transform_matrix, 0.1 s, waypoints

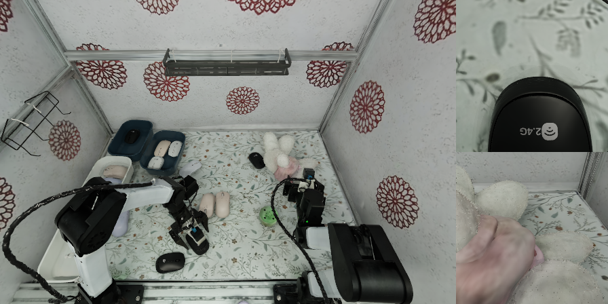R 361 -346 123, 95 -18 -24, -17 -98 7, 91. L 181 52 23, -45 -41 -79, -65 76 -3, 84. Camera -59 -62 796, 64 0 -77, -1 -100 0
right matrix: 0.248 -0.172 0.953 0.361 0.022 -0.983 -0.183 -0.346 0.968 0.066 -0.240 0.123; gripper: 0.091
left matrix: -0.611 -0.651 -0.450 0.181 -0.504 0.759 -0.413 0.052 0.610 -0.026 -0.792 0.023; gripper: 0.084

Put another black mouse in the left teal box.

right matrix: 0.247 -0.173 0.953 0.361 0.021 -0.983 -0.184 -0.346 0.969 0.066 -0.239 0.123
left matrix: -0.576 -0.659 -0.484 0.173 -0.507 0.752 -0.420 0.051 0.641 0.003 -0.768 0.023
